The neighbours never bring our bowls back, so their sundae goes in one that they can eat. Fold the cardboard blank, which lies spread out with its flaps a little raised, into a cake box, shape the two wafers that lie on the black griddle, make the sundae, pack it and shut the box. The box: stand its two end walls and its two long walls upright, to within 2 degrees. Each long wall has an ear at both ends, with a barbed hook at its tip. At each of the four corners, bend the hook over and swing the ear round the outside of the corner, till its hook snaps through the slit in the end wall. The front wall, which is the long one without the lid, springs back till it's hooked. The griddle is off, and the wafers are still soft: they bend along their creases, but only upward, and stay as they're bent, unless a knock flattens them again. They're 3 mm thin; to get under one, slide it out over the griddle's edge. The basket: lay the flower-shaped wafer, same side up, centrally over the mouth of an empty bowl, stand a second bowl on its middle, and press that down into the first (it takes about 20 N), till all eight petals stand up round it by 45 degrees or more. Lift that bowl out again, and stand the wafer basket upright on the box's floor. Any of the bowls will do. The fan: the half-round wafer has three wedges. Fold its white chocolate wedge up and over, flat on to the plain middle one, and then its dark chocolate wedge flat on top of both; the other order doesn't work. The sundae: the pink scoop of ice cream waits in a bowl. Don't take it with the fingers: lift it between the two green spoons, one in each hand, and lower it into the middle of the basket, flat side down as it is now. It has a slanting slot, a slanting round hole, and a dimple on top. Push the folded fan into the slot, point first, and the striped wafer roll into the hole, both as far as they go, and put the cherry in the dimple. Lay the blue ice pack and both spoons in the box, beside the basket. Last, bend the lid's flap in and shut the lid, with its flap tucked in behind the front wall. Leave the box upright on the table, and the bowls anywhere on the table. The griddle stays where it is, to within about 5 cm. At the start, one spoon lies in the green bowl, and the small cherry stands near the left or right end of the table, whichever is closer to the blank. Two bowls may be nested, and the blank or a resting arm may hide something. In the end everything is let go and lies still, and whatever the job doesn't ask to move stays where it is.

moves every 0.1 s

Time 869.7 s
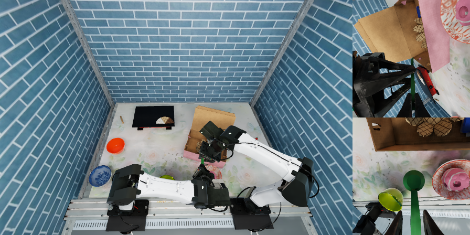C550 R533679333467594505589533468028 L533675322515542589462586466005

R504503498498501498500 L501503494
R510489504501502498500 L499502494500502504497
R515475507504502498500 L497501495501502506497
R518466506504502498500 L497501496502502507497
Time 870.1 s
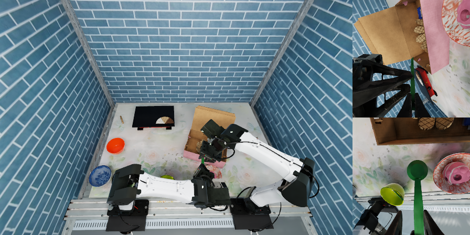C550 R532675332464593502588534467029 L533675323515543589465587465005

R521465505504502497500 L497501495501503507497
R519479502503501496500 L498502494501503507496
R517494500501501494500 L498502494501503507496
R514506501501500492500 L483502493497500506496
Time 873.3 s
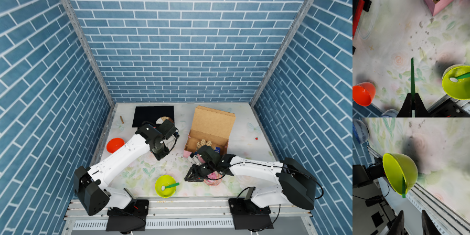C550 R513698312425563480562578509025 L482675341501597526562520424005

R488494507508497509500 L509498516489497490496
R492495506506499506500 L509499510490500492496
R496499504504499503500 L508498506492501494496
R498501503504499502500 L507498503493502495496
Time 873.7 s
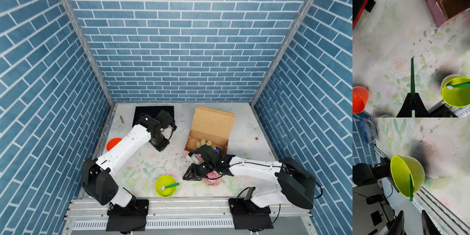C550 R511696313422559481558581513025 L483676348507598520570509429005

R499502503503499501500 L506498501493503496496
R499502503503500501500 L505498499494503497496
R499502503503500501500 L505499498494503498496
R498502503503500501500 L505499496494503498496
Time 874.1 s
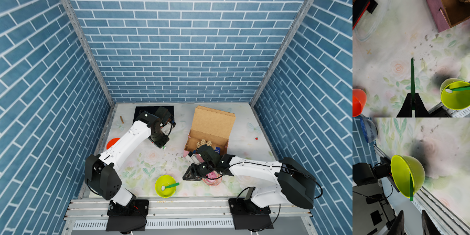C550 R511696313422559480557581513025 L483676352510598518573505432005

R499502503503500501500 L505499497494503498496
R499502503503500501500 L504499496494503498496
R499502503503500501500 L504498493494504499496
R499502503503500501500 L504498489495505500496
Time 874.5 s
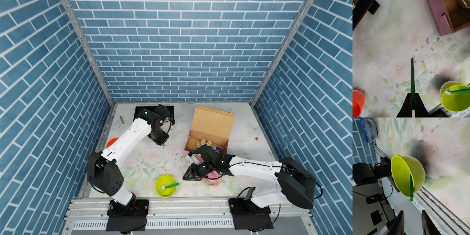C550 R511696313422559480557581513025 L483676355511598517575503434005

R499502503503500501500 L505498487495506500496
R499502503 L504499486495506501496
R500503502 L504499486495506501496
R501504502 L504499486495506501496
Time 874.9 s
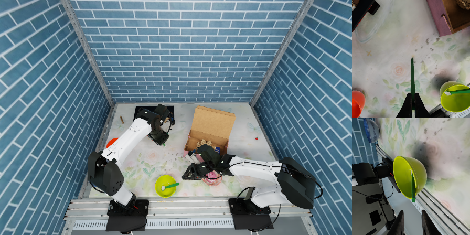C550 R510696313421558481556582515025 L483676355512598517575503434005

R501504501 L504499486495506501496
R502505501 L504499486495506501496
R502505501 L503499488496505501496
R502505501 L502500491497504500496
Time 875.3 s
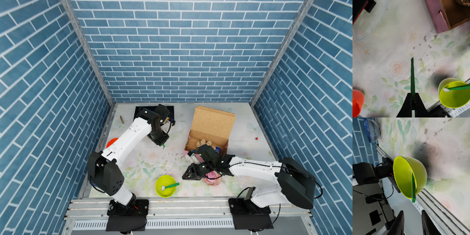C550 R510696313421558481556582516025 L483675353512598514573501432005

R501505501 L502500494498503500496
R501504501 L501500496
R501504501 L501500497
R501504501 L501500498
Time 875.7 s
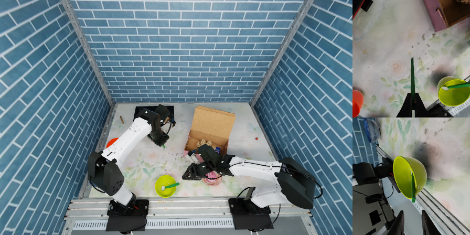C550 R510696313421558481556582516025 L483675352512598513572500431005

R501504501 L501500498
R501504501 L501500498
R501504501 L501500498
R501504501 L501500498
R501504501
R501503501
R501502501
hold
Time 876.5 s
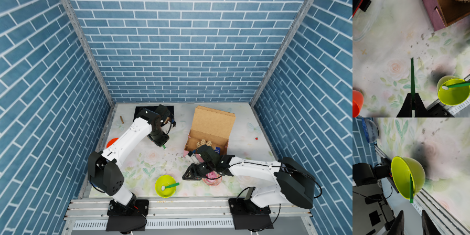C550 R510697313421558481556581515025 L483675352512599512572500430005

hold
R497500498499507500500
R493500495498513501500
R490501491495518501500
R486497494494521503500
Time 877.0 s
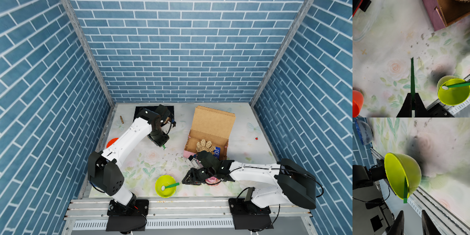C550 R510701309422561486560579509025 L483675352512599512572500430005

R487491503496518504500
R490489509498514504500
R494491510499509503500
R496495506499504502500
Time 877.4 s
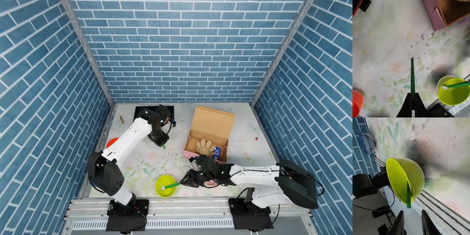C550 R508700309420560492560580501025 L483675352512599512572500430005

R492496504499503502500
R488498505500503502500
R484498505500503502500
R481494506501503504500
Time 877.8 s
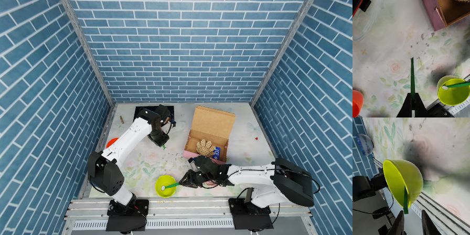C550 R506703309421561493561579499025 L483675352512599512572500430005

R480491506501503505500
R479490507501502505500
R482489506501502505500
R486488506501502504500
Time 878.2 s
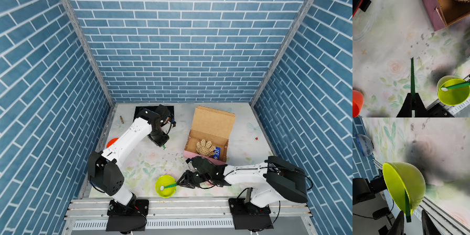C550 R503704309420560493560580499025 L483675352512599512572500430005

R488486505501502499500
R488485504502501494500
R487484504502501489500
R491488503501500486500
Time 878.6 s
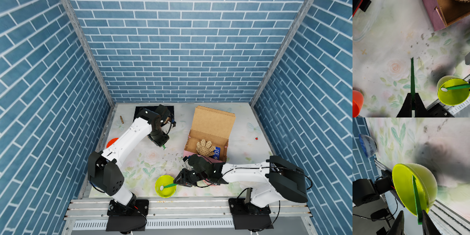C550 R499700310422562494562579501025 L483675352512599512572500430005

R495497501500501484500
R497505500500501483500
R498508499500501484500
R497506500500501485500
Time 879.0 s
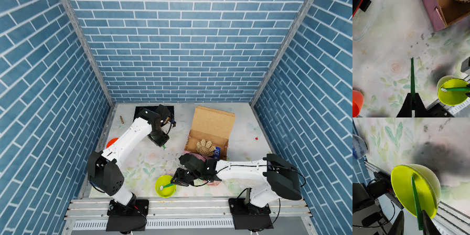C550 R495700309432573494573569502025 L483675352512599512572500430005

R499502502500501490500
R500499502500501494500
R504502500500500496500
R505504498499500497500
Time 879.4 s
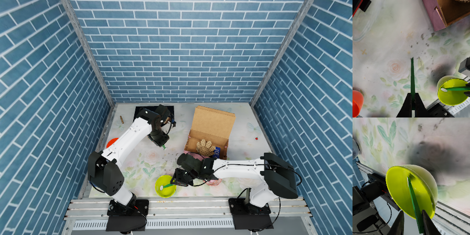C550 R495701309436576494577564502025 L483675352512599512572500430005

R503502499499500498476
R502502499499500498476
R503502499499500498491
R503502499
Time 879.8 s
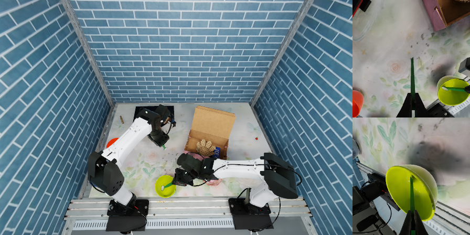C550 R495701309436576494577564502005 L483675352512599512572500430005

R503502499
R503502499
R503502499
R503502499
R503487502500501500496
R502472505501502501496
R504465506
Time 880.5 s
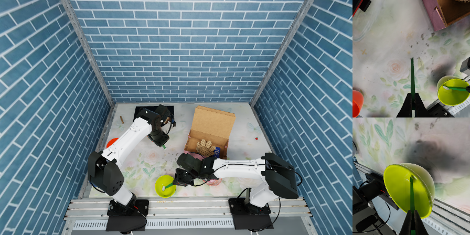C550 R497700309438578493578562501005 L483675352512599512572500430005

R503459508502502503496
R503455507502501504496
R504455506501501504496
R506453505501501504496
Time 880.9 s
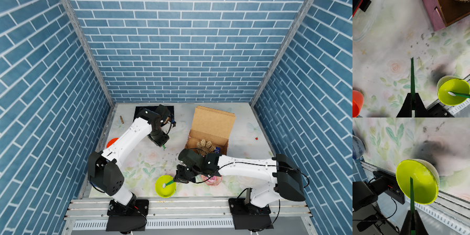C550 R498690310437578494578563501005 L483675352512599512572500430005

R507451503501501504496
R520459504504502501496
R532468504506504499496
R544477505508505497496
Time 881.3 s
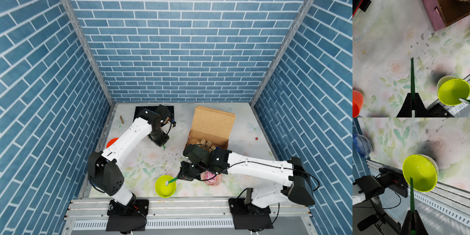C550 R503679309437578496578563502005 L483675352512599512572500430005

R538485506507505497496
R541493507507506494496
R543499507508506493496
R549499507509507492496
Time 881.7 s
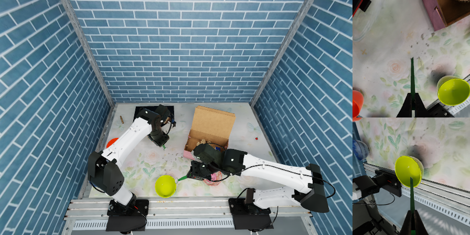C550 R515677310441581503581559503005 L483675352512599512572500430005

R541496507508506494496
R541495508508506494496
R543498508508506493496
R549500507508506492496
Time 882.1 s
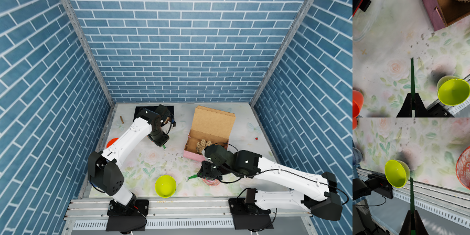C550 R526675311445583510584555503005 L483675352512599512572500430005

R541499506507505493496
R541500506507505493496 L511501491501496499496
R543502506507505491496 L521502482502492498496
R550503506508505490496 L529502475503489497496
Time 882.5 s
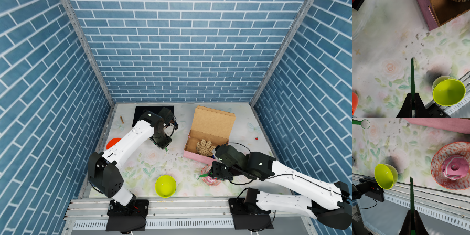C550 R539675312452586517587549503005 L488677347512599511572499431005

R540501505507504492496 L521499483504488497496
R541504505506503492496 L520498488504485496496
R543507504505503490496 L523500489504483495496
R550508505506504489496 L527502487503482495496
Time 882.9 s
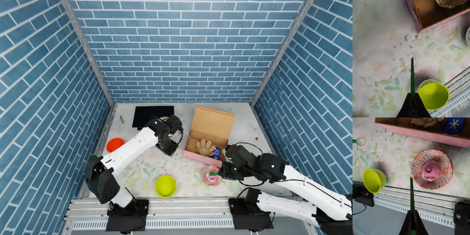C550 R552676313459588523591542501005 L496677340514598514578497438005

R540505502505502491496 L523500490503485495496
R533506501504501493496 L524500490503484494496
R528507499503500493496 L527500488503482493496
R527509500502500494496 L529501486503481493496
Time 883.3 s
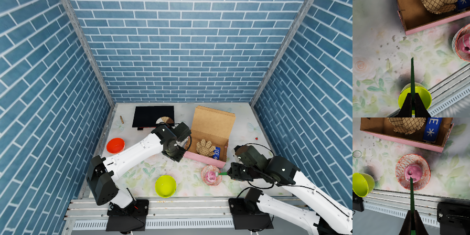C550 R562677313465589528593536500005 L505678333517597515584493446005

R521506500502499495496 L534502483501481492496
R514505501502498496496 L534504485501479492496
R508504500501497497496 L534507486500479493496
R504503500 L536506487499480492496
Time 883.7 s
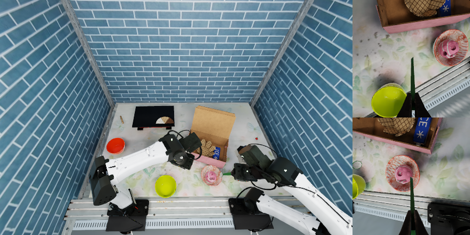C550 R567678314469591528595531502005 L516678325523596517590486458005

R503501500 L536505489499480492496
L534501493500482492496
L531497496501484492496
L523495502502487493496
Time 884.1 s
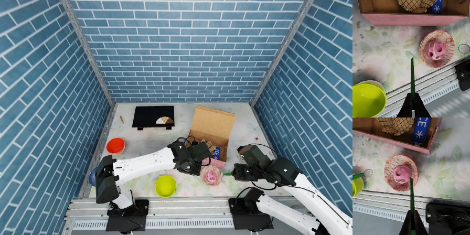C550 R567679314470591528595530503005 L524679319527595517593479470005

L520496504502489494496
L518498504502490495496
L518499502501491495496
L518499502501492496496
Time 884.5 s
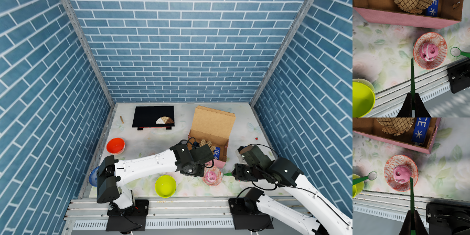C550 R567679314469591528595531502005 L528679317529594517594475476005

L516499503502493496496
L515499504502494497496
L515499504501493497496
L514500504500493497496
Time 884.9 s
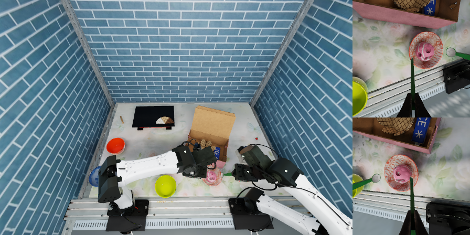C550 R567679313469591528595531502005 L530679315531594517594472481005

L513500505501494497496
L510500506501495498496
L509500506502496498496
L508500507502497499496
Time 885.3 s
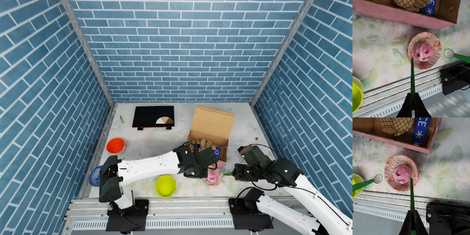C550 R567679314469591529595531502005 L531679315532593517594471484005

L508500507502498499496
L507500507
L507499507502498499496
L507499506502498499496
L507499507502498499496
L507499507502498499496
L507499506
L507499506
L507499507502498499496
L507499507
L507499507
L507499507
L507499506
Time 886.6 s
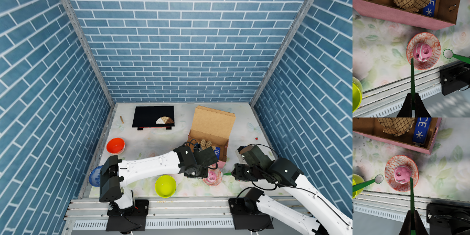C550 R567679314469591529595532502005 L532679315532593517594471485005

L506500506
L504500505
L502500505
L502499505
L502500504
L502500504
L501500504
L501500504
L501500504
L498502510498500507509
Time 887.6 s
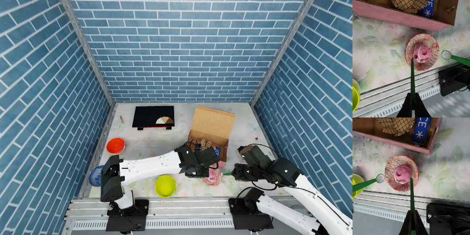C550 R567679314469591529595532502005 L533679316532593517594470485005

L495503515494500513500
L492505515490502518500
L484508513488503522500
L479510505486504524500
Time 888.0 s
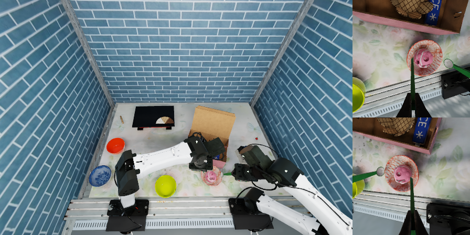C550 R567679314469591529595532502005 L535679322521597511597481487006

L478510501484505525500
L477514499486505522500
L476517499488504519500
L476521495491503513500
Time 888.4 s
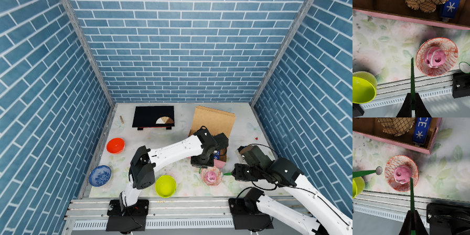C550 R567679314469591529595532502005 L533683324505600500599495485006

L481521494494502508500
L486524495496501505500
L490525497498501503500
L495517500
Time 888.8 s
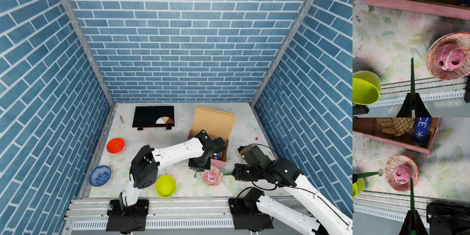C550 R567679314469591529595532502005 L530691322498600496599501485006

L496512501
L496508501
L495508500
L494507500
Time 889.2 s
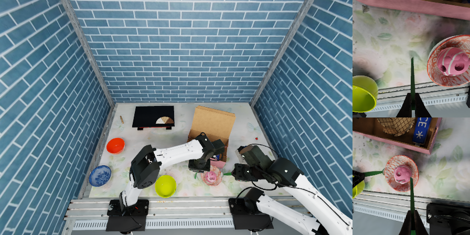C550 R567679314469591529595532502005 L531695323499600497599500484006

L494505500
L493505499
L493505499
L492505499499500502500
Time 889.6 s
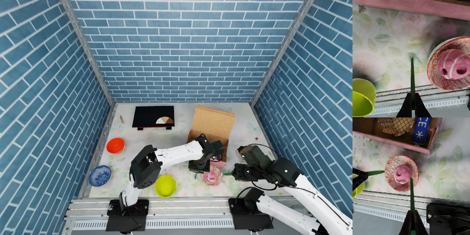C550 R567679314469591529595532502005 L531697323500600497599500484006

L492504499
L490506498498500503500
L490509498498500504500
L489511498498500504500
L489513498497500505500
L489514498497500505500
L489515498497500505500
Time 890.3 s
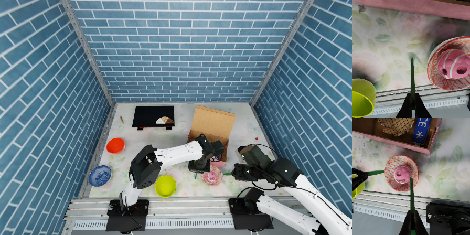C550 R567679314469591529595532502005 L531697323500600497599500484006

L489516498497500506500
L488518498497500506500
L488519497497500506500
L488520497497500506500
L488520498497500506500
L488520497497500507500
L491517496497501506500
L494515495497501505500
L494515495497501505500
L493515496497501505500
L493515497497500505500
L493515496497500505500
L493515496497500505500
L493515496497500505500
L493515497497500505500
L493515497497500505500
L492516496497501506500
L492517496497501506500
L491518496497501507500
L490519496496500508500
L489520496496500508500
L489521496496500509500
L489522495496500509500
L489521495496501509500
L489521496496500509500
L489521496496500508500
L490521496496500508500
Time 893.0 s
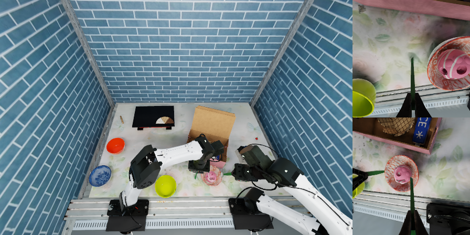C550 R567679314469591529595532502005 L531697323500600497599499484006

L489521496496500508500
L489521495496500509500
L489521495496500509500
L489521495496501508500
L489521496496500508500
L489521496496500508500
L489521495496500509500
L484522494495500509490
L480523493494501510495
L486513496495501506496
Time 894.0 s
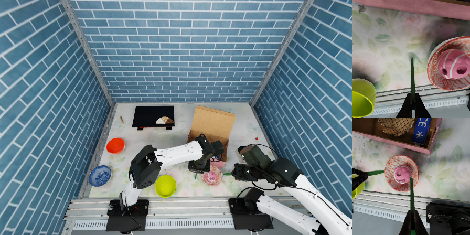C550 R567679314469591529595532502005 L531697323500600497599499484005

L491504497496501502496
L493500499497501500496
L495496500498500499496
L488500499496500492496
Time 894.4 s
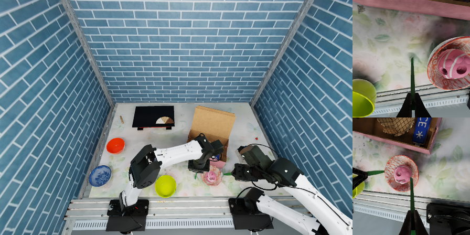C550 R567679314469591529595532502005 L531697323501600496599498484005

L479504498495500485496
L475506499494501479496
L478507499494501477496
L484508500494502476496
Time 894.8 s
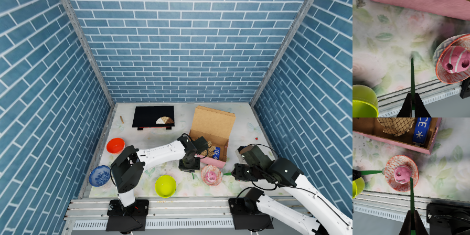C550 R567679314469591529595532502005 L524698324520598493597479487005

L487509499495503477496
L492508498496504483496
L497508496497504490496
L500508496498504496496
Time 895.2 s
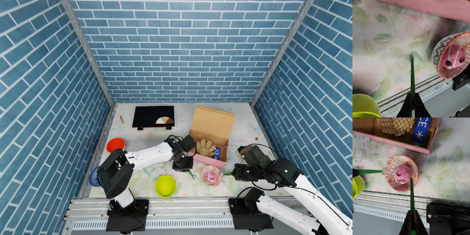C550 R567679314469591529595532502005 L521699324538592489591461487005

L499509496499503498496
L497510496
L496509496
L495509496
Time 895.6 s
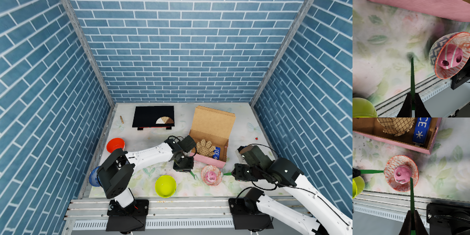C550 R567679314469591529595532502005 L522699324540591489590459486005

L498504499499501501496
L502499501501501500496
L502499501
L502499501
L501500502
L500500502
